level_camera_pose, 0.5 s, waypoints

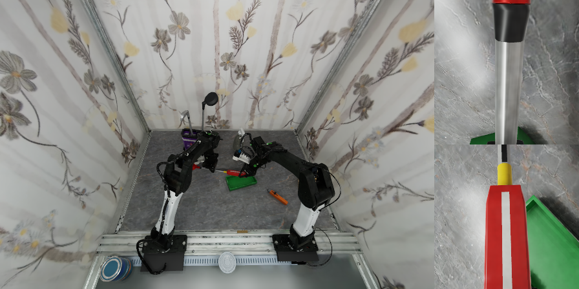R 142 778 424, -58 80 -13, 36 40 84, 27. L -15 818 473, 17 97 -17, 32 11 94, 12. Camera 897, 1 78 63, 100 -1 0
R535694356442580487536540584027 L496705368517597483532511594012

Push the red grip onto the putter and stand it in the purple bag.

R532695357441580488536540584000 L499704367520596483532510594000
